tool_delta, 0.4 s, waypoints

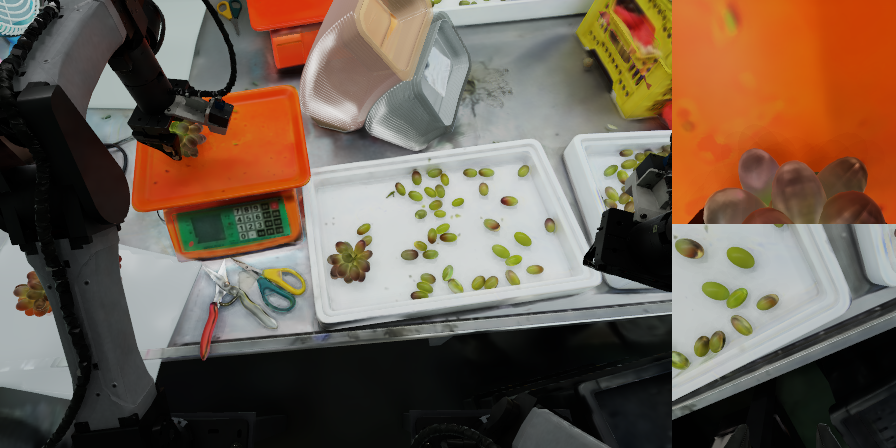R 322 462 160, 5 99 15, 94 1 -34, 34. L -290 517 418, 1 100 -3, -16 -2 -99, 67. Camera 654, -4 90 43, 100 4 0

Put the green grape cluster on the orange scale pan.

R500500500500500500501 L497499502501501501496
